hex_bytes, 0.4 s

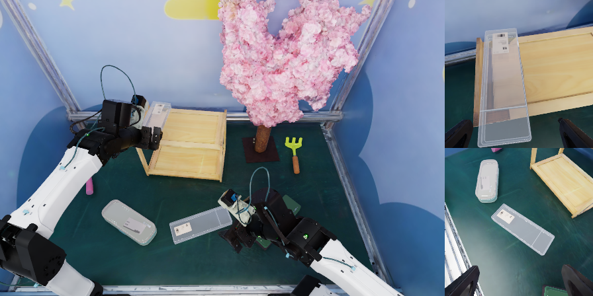R 30 687 293, -62 67 41, 56 0 83, 91. L -236 608 555, 18 64 75, 97 1 -24, 92. Camera 890, 1 78 63, 100 -1 0

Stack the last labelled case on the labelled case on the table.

8008008008008008000008197BA8748447FF7D8000
